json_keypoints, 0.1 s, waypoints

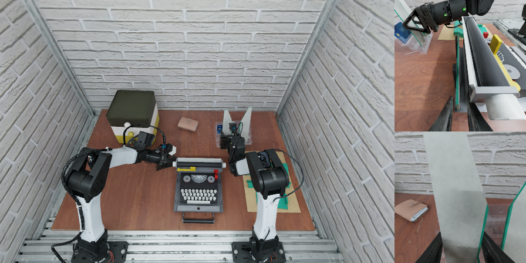R 519 -224 103, 98 11 -19, 11 -99 0, 52. L 356 30 76, -2 -92 -40, -100 2 0, 23. Camera -124 -56 905, 63 -1 -78, 0 -100 1
{"right": {"points": [402.4, -236.7, 126.1, 515.6, -188.0, 103.2, 523.4, -260.0, 103.1]}, "left": {"points": [358.2, 139.9, 123.4, 334.6, 30.3, 75.5, 377.4, 29.4, 75.6]}}

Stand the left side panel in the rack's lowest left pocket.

{"right": {"points": [410.2, -236.6, 118.6, 521.8, -192.6, 87.5, 528.9, -253.8, 87.5]}, "left": {"points": [364.0, 134.9, 115.4, 341.2, 25.7, 66.2, 384.1, 25.2, 66.2]}}
